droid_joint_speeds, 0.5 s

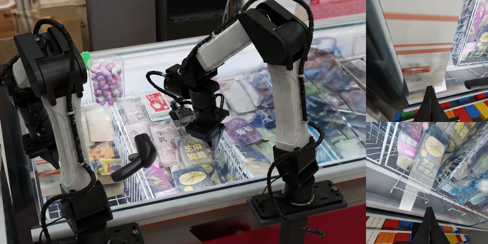R joints 30 102 57 -50 9 -4, 246 -117 433, 0 -18 -98, 57 -81 15, 0. L joints 13 103 60 -51 11 14, 284 267 441, -2 -20 -98, 0 -98 20, 0. Camera -874 312 1351, 78 -25 -58, -30 -95 0

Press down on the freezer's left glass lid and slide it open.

[0.00, 0.02, -0.03, 0.07, 0.00, 0.00, 1.00, 0.00, 0.03, -0.02, 0.07, -0.01, 0.00, 1.00]
